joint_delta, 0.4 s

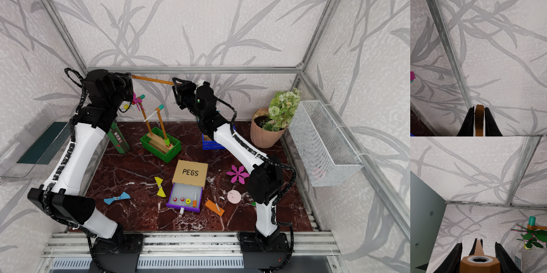R joints 36 110 108 13 -5 93, 474 56 482, 74 64 20, 12 16 -98, 39. L joints -11 91 108 -20 -9 -81, 481 233 512, 100 -4 -5, 5 -18 98, 10. Camera -134 -61 878, 65 0 -76, -1 -100 0

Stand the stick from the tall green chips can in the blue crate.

R501499499504499501496 L500500504497500499490
